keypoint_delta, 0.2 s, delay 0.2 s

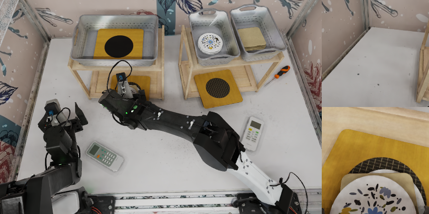R -135 759 417, -16 63 76, 98 -2 22, 92. L -346 699 327, -35 21 91, 94 4 35, 93. Camera 808, 0 90 44, 100 0 0

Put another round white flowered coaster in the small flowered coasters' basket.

R499495501503500500494502498 L500500500500500500500500500
